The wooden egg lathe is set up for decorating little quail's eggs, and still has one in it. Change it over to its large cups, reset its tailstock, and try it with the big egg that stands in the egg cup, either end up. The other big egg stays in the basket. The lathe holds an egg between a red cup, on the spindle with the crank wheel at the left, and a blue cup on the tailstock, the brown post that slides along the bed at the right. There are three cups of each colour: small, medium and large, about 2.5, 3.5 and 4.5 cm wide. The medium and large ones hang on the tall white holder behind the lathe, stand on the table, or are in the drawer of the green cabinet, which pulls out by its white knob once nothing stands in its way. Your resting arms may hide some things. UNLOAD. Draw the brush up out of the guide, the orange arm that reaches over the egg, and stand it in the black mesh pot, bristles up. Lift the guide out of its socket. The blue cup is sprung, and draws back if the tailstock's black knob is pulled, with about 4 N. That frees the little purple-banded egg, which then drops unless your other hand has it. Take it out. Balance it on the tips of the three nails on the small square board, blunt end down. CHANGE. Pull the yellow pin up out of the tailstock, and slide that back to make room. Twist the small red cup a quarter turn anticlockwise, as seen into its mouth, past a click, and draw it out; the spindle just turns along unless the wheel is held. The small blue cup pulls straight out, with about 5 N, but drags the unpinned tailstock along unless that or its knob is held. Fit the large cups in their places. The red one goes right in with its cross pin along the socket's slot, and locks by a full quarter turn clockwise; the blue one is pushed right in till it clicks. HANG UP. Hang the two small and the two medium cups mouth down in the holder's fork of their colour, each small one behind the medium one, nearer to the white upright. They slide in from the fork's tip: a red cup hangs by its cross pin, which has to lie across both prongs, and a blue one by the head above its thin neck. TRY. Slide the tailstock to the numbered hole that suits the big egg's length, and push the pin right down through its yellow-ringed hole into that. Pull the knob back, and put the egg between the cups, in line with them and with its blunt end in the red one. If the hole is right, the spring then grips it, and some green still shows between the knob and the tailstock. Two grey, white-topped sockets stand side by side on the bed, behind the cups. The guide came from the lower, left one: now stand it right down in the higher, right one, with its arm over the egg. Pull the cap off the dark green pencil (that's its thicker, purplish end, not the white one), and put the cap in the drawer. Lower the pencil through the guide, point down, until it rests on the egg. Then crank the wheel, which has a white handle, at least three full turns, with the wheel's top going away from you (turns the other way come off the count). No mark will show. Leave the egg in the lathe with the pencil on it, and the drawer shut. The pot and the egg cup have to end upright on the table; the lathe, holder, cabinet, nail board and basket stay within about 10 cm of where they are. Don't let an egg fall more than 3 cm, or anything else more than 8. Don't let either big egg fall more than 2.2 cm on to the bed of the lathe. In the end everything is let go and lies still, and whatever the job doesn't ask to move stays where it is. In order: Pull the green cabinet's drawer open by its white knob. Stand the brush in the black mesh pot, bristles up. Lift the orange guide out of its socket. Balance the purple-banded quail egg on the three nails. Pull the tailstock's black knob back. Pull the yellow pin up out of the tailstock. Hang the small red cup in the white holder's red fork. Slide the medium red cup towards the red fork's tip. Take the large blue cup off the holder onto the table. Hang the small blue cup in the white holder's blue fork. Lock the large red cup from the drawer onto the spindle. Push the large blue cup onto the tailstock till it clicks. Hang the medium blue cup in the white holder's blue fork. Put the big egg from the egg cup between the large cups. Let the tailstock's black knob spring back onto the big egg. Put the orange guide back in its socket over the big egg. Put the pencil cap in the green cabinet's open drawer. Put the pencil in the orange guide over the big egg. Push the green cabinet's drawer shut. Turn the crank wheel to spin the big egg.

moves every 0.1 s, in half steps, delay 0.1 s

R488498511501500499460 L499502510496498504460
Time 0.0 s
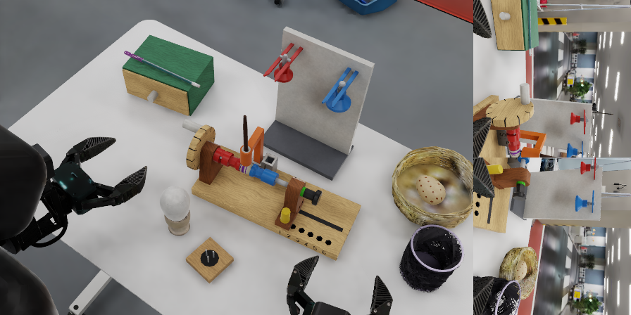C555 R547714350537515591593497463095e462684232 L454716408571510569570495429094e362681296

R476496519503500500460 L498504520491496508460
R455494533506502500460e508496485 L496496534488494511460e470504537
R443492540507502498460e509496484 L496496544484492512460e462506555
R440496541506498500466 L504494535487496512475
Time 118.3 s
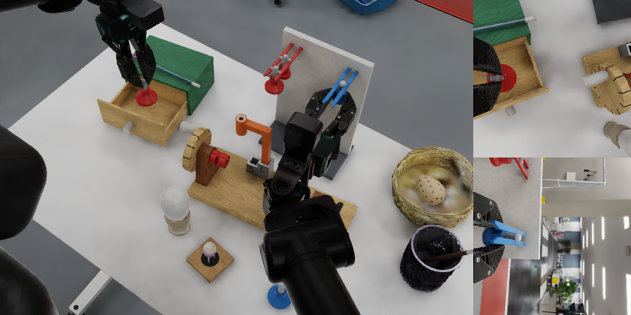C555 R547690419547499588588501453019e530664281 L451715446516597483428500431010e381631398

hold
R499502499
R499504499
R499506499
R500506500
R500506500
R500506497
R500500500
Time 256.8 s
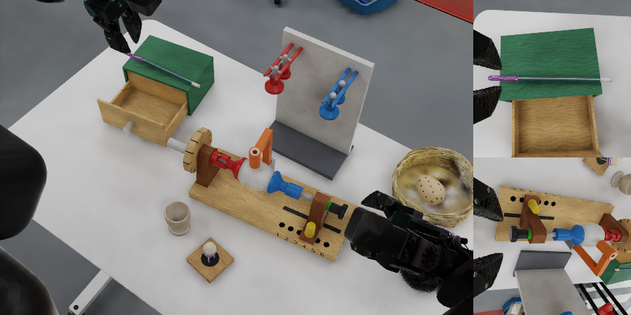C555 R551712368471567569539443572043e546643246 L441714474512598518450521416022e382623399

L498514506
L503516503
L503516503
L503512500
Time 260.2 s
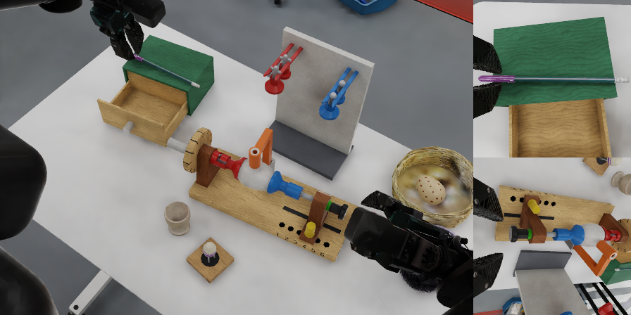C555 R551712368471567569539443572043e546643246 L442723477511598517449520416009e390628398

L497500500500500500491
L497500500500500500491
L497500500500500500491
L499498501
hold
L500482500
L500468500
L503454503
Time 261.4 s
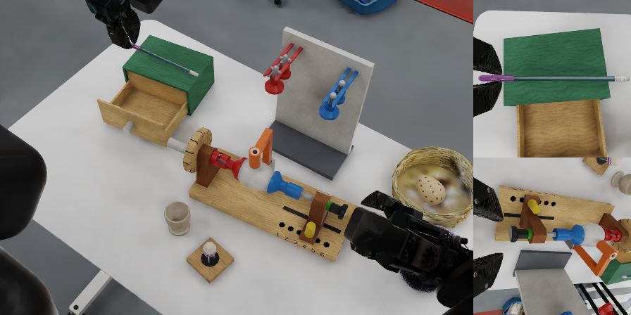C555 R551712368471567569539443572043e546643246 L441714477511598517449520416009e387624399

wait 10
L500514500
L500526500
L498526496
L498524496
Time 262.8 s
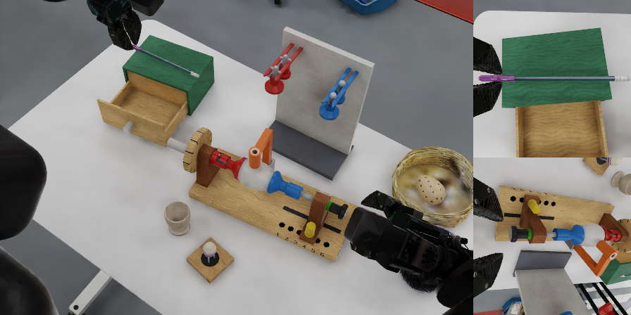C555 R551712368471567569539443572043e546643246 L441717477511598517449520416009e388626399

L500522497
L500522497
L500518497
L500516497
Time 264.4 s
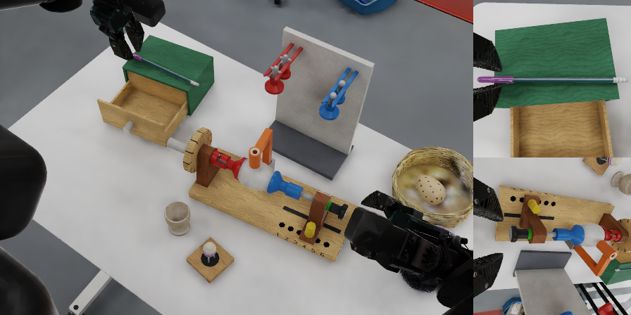C555 R551712368471567569539443572043e546643246 L441723478510598517449520416018e390629398

L501506496
L501506496
L501506496
L496504496
L493502496
L484502500501500499500
L478502504
L474502509503500500500
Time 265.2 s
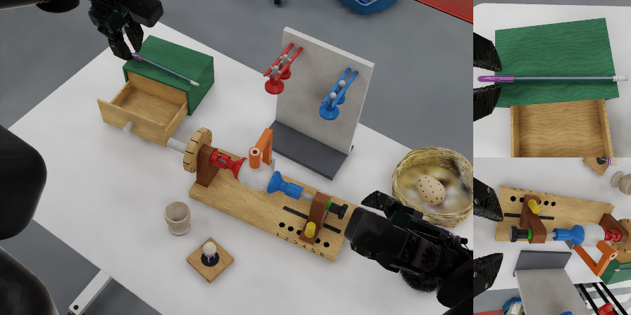C555 R551712368471567569539443572043e546643246 L440723478512598518449521416018e388628398

L482502505
L487506502
L492508503
L492512506
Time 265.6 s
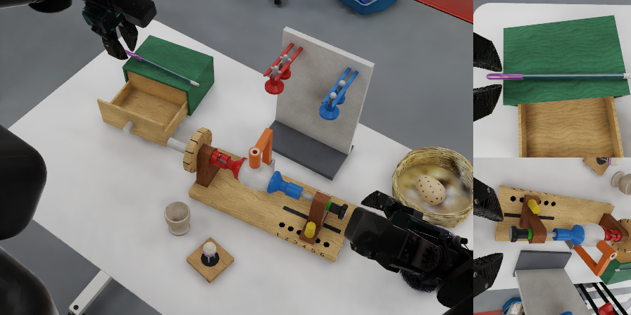C555 R551712368471567569539443572043e546643246 L437723479512597519449522417018e387629398

L497516503
L500512500
L500506500
L501502501501500499482
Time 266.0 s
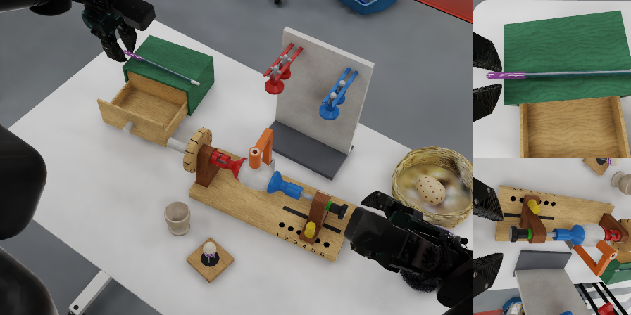C555 R551712368471567569539443572043e546643246 L437725480512597519449523417015e387630398

L500502500501500499482
L499502499500500500488
L496500499499498501491
L497500500500498500491
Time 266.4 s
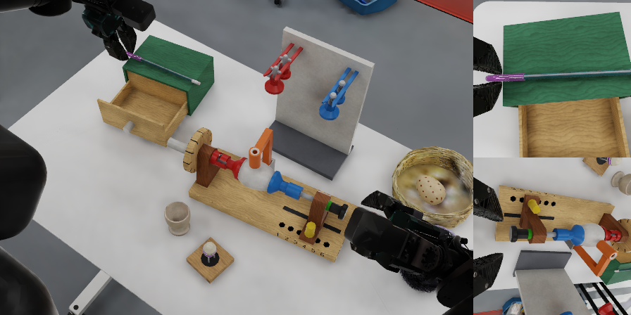C555 R551712368471567569539443572043e546643246 L437725480512597519449523417010e387630398

L500502500500500500491
hold
hold
hold
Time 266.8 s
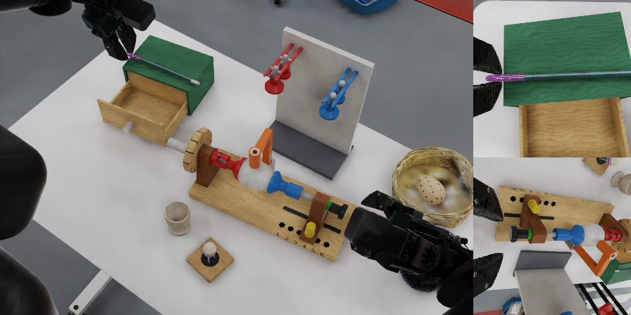C555 R551712368471567569539443572043e546643246 L437725480512597519449523417010e387630398

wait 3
L500496500
L499492499
L497476497
L497460500
L499452501
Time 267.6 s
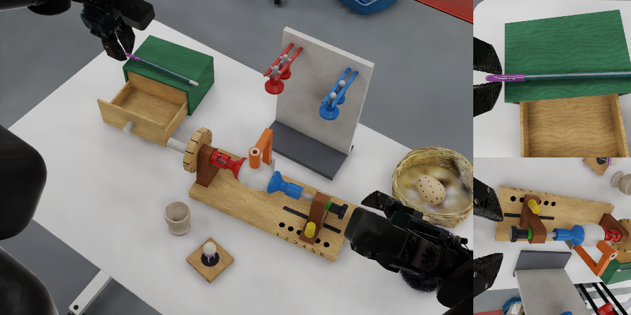C555 R551712368471567569539443572043e546643246 L436722479511598519449522417010e385628398

L500454497
L500470500
L503486503
L500494503
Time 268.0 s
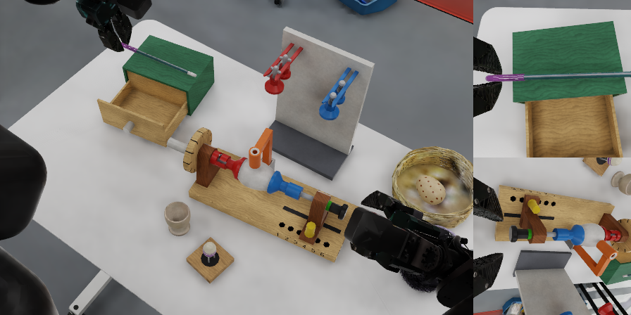C555 R551712368471567569539443572043e546643246 L436717478512598519449522417010e382625399

L500494503
L501494501
L501494501
L500496503
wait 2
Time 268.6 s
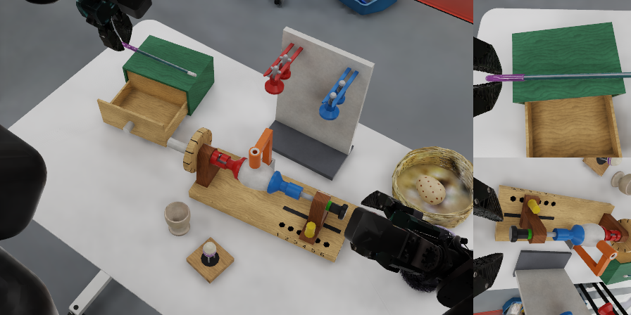C555 R551712368471567569539443572043e546643246 L436717478512597519449522417010e382625399

hold
hold
R493498499500502506487 L508496485498498496491
R487494497501504508487 L512494471497498495491
R478494494502508515489 L524488449494498489491
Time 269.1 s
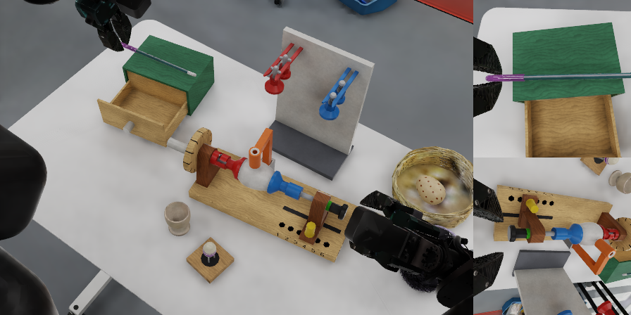C555 R550711368469565570543444571033e546643244 L437716475514597518451522416010e378624398

R473490495503512521495 L533484436491498486491
R474494493501510520500 L532484440491498486491
R474492493503510518500 L533484438491500486491
R474492493501512520500 L533484433492498485491
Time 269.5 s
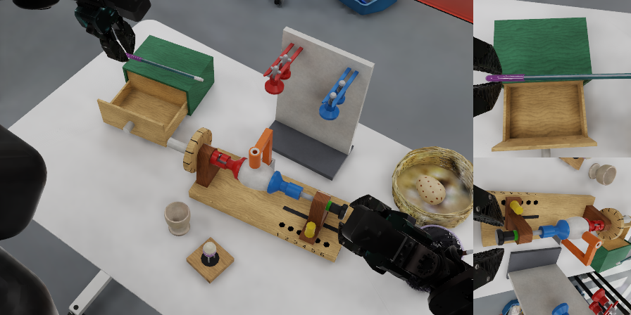C555 R545710367467559573554449566030e545642242 L442714464521597512454521414009e371622398

R470492492500512521500 L534484431492498485491
R480494496502508513500 L524488455492500491491
R480494496502506513500 L521488455492498491491
R476492494503510518500 L525486442492496488491
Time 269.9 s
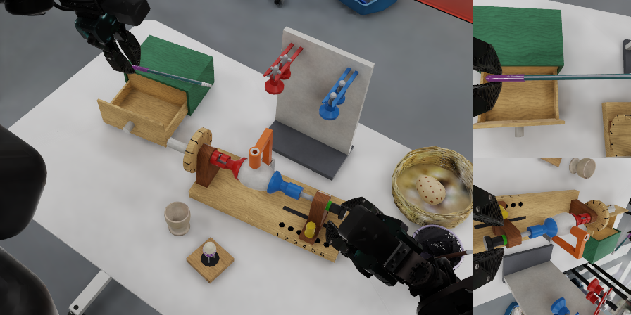C555 R541708366465555576564455562030e545642238 L446711454529595508458520412009e366622396

R471490493503512521500 L534484428491498486491
R480496493501508514500 L523492453494500492491e480512493
R480496493501508514500 L520492453495500490491e480514493
R476492494503510518500 L525492439491496486491
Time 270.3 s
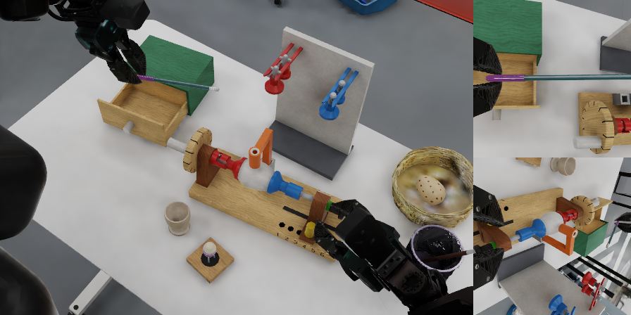C555 R536706366464549580574462556030e544641236 L451709443536593504460519410009e361622395

R470492492501510523500 L531488426489498485491
R480496496501506514500 L520492453494500492491
R480494496502508513500 L517496454494498492491
R476490494503512518500 L523496440491496489491
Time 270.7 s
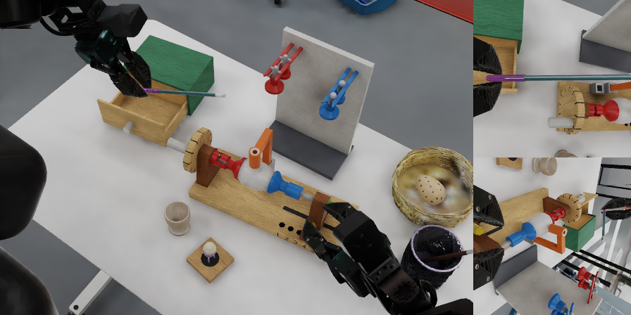C555 R531704365464542583582472550030e544640233 L457707431544590500464517408009e357623393

R468492491501512523500 L529496424488498487491
R480496496501506514500 L520498453494500492491
R478496494501506514500 L517502454494498492491
R474490496503510518500 L523504440492496488491
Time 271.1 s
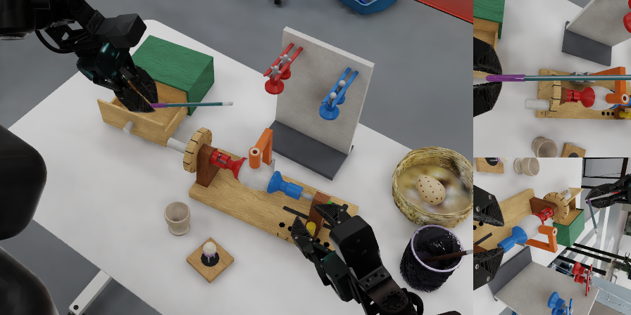C555 R528702364465537586587480545030e543640231 L461706422550586496467515407009e355624392

R467492492503512521500 L526508425489498488491
R478498494501506514500 L517506451494500492491
R478498491501506514500 L518504452492500491491
R476492494503510518500 L523504440489496488491
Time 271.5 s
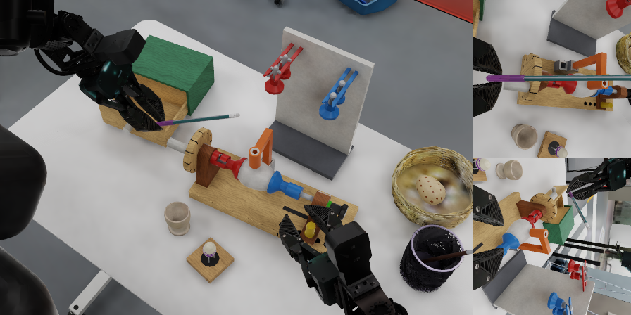C555 R523700364466532589592490538030e542640230 L465707411557582493469513406009e353626391

R467492492501512523500 L528508426489498488491
R478496494500506516500 L517506451494500492491e493520493
R478496494501506514500 L517504451492498491491e491522492
R476492494503510518500 L523506440491496489491
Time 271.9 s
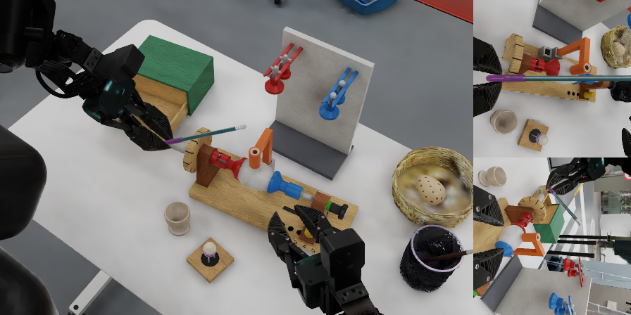C555 R518698363469526592595502531030e541640228 L470708399564576490473510404009e351629390

R468492491501512523500 L528508423488498487491
R480498493501508514500 L519504448492500491491
R477496493502508515500 L517506448494500492491
R471492493503512521500 L524506436491498489491
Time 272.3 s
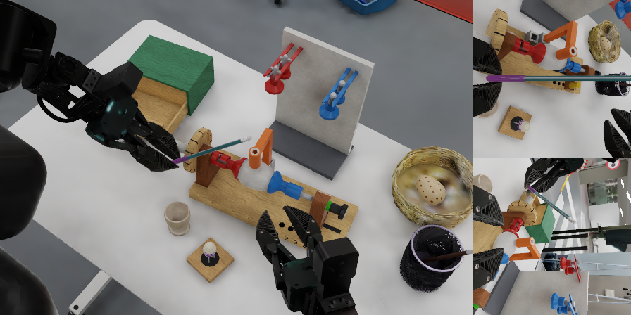C555 R515697362473521594596511525030e541641227 L474708391569571488475508404009e351631389

R464492492501510523500 L524510428488500489491
R460490494502512528500 L518510441491500492491
R457486494503516532500 L515506452493498493491
R448486489504518535500 L508504467496500496491
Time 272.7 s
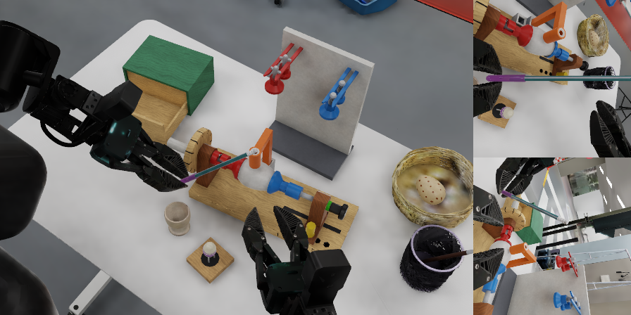C555 R507693360480513597594532515030e538645225 L479709379574566485477504403009e351634388

R450486490504518535500e471538485 L502504483
R448486492505518537500e468542485 L501502493
R454482492505518537500 L501500496
R454486497503516532500 L501500496
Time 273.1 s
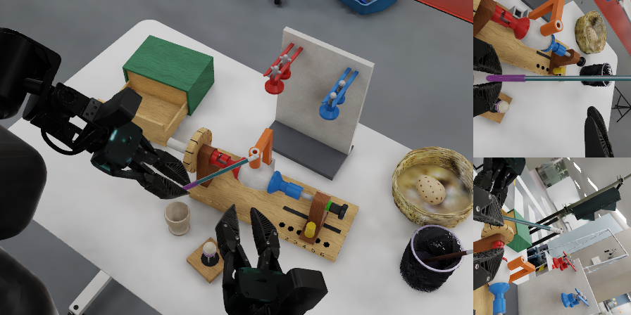C555 R500690359489507599586551506030e534651224 L479709378574565484476504403009e351634388

R459490504502514528500 L500500494
R473492506501508517500 L501500496
R485496514501504508500 L501500496
R493500520502502504500
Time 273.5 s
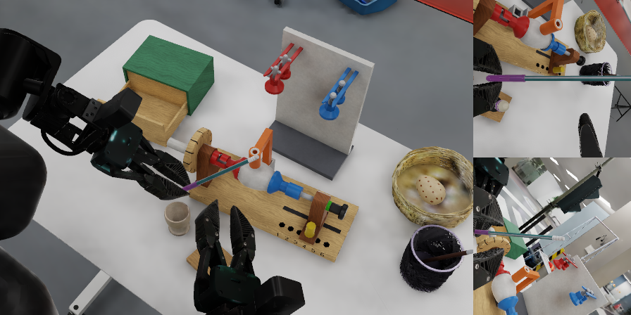C555 R494689361496505600579561500030e529657224 L479709378574565484476503403009e351635388

R493498523502502504500
R497498519
R498496514500502503500
R501500514
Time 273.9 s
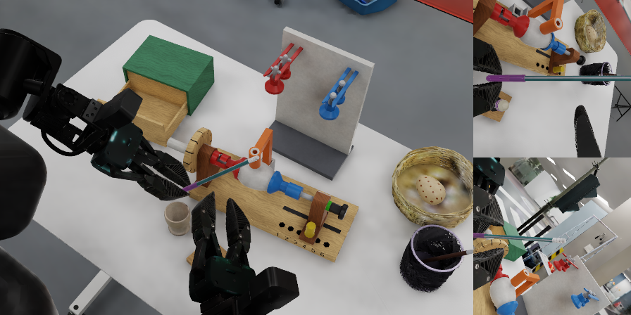C555 R493689364496505600578563500030e528660226 L479710378574565484476503403009e351635388

R500500516
R501500517
R501498514
R502500507
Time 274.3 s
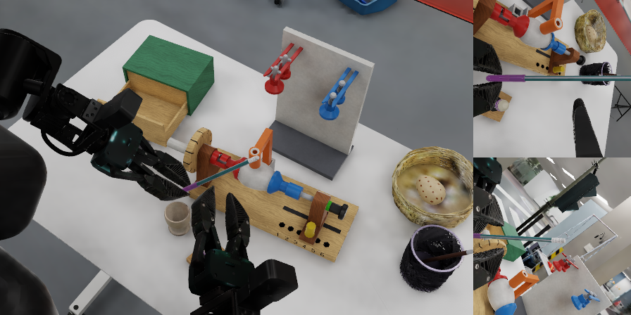C555 R493689366496505600578563500030e528661227 L479709378574565484476503403009e351635388

hold
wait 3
R499500507
R499500513501500501500
R500502521500498503500
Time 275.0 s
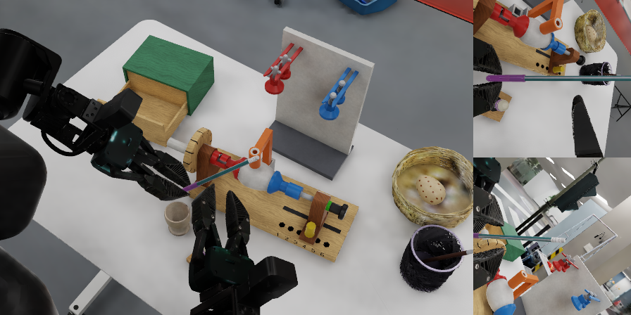C555 R493689368497505600577563500030e527663228 L479709378574565484476503403010e351635388

R497502524
R498498520501500501500
R498500517
R500502516
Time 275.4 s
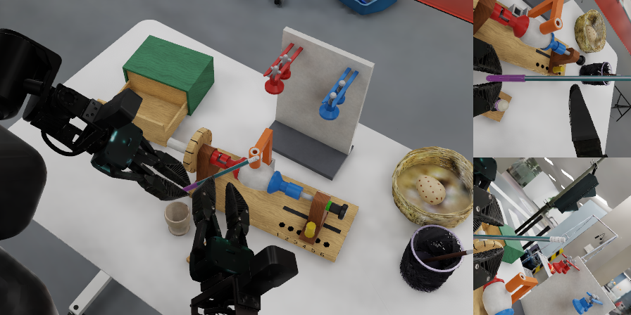C555 R493690372496504600576564500030e526665231 L479709378574565484476503403010e351635388

R500500516
R501500514500500503500
R499500513
R499500513
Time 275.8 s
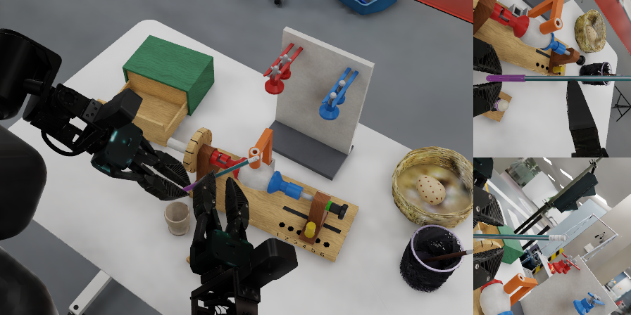C555 R493690374496504600576565500030e526666233 L479709378574565484476503403010e351635388

R498500509
hold
R499500501500500500470
R500500500499500499470
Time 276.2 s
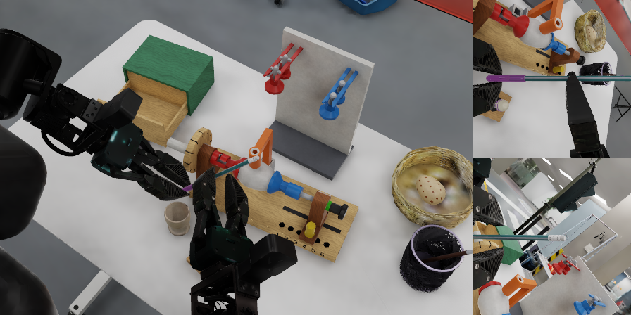C555 R493690375496504600576566500022e526667234 L479709378574565484476503403010e351635388

R500500500499500499478
R500498500500500500494
R500498500500500500494
R500498500501500499494
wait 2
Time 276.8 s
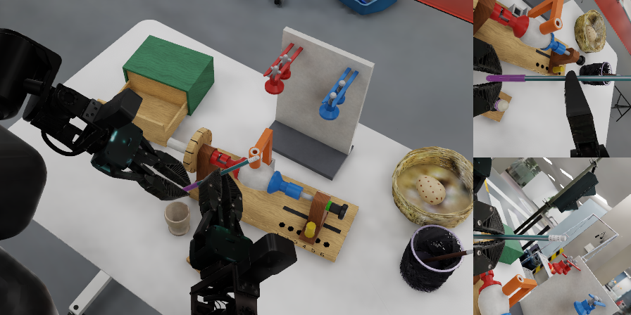C555 R493690375496505600576565500006e526667234 L479709378574565484476503403009e351635388

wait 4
L497504500
L496506502
L490512502
L486516504
L479526506
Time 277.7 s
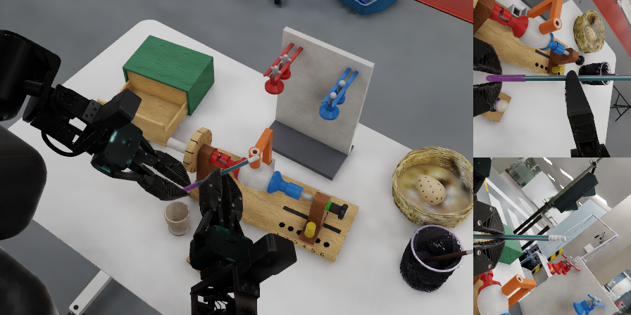C555 R493690375496504600576565500006e526667234 L478711378574565484476504403009e350635387

L476528506
L480520504
L483518504
L486518504
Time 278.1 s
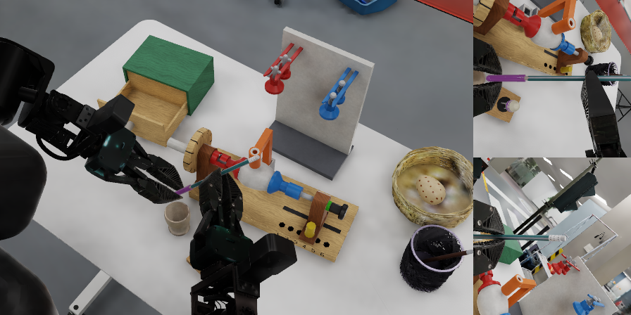C555 R493690375496504600576565500006e526667234 L475714379575565484476504403009e349635386

L480522504
L485518502
L487514502
L487514502
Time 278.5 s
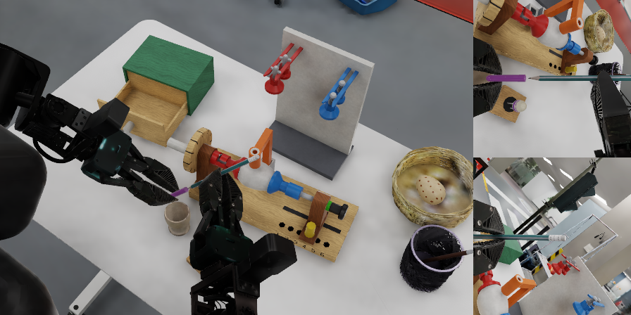C555 R493690375496504600576565500006e526667234 L473717379574565484476504403009e348635386

L486516504
L486514504
L492508506
L495504506
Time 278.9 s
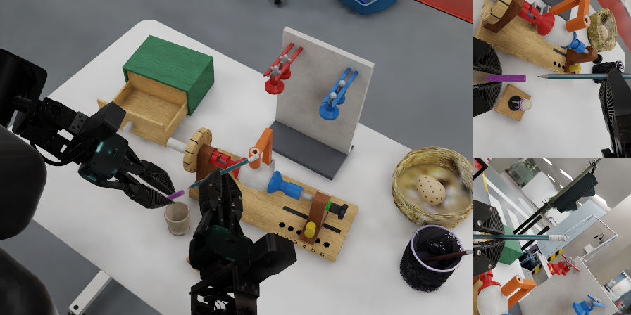C555 R493690375496504600576565500006e526667234 L471719379574565484476503403009e347635385

L496502504
L497502503
L497502503
L499502504
L499500504
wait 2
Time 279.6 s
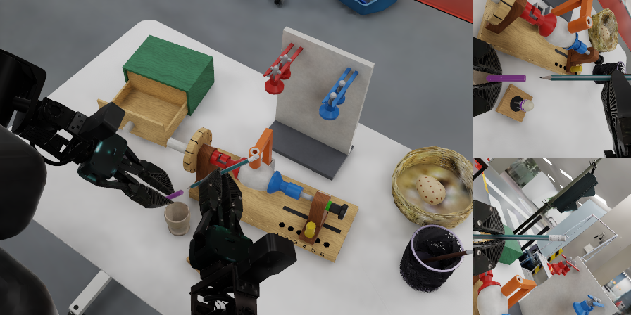C555 R493690375496504600576565500006e526667234 L471719380574565484476503403009e347635385

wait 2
R503496503498500496495 L495498509499494501491
R505490507497500492495 L491496516496490504491
R514474515496500480495 L481490534495480512491
R518464522493502472495 L478482550495472514491
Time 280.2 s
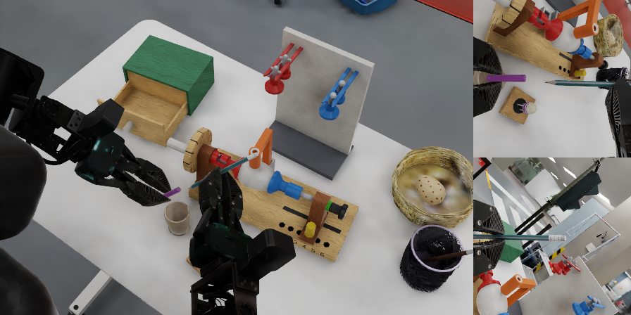C555 R493689377496508600580560498006e528666235 L468720383572569488484499401009e346634385

R524454527492502466495 L475476555495470514491
R522448530494502465495 L472476558494468516491
R526448531495502463495 L473476561493468517491
R523448531494502465495 L474476563494468516491
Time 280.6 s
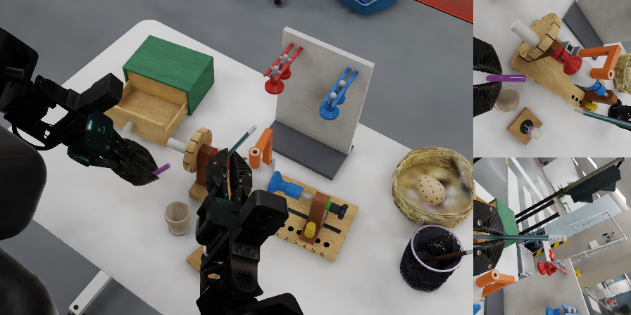C555 R497681382500515599592539494006e533662240 L461717394564577499508493401009e345630385

R531456535492502464495 L472476566494466516491
R532460542494502465495 L471478563493466517491
R537474549495502466495 L475480568494466516491
R539484556494502468495 L480484571494466516491
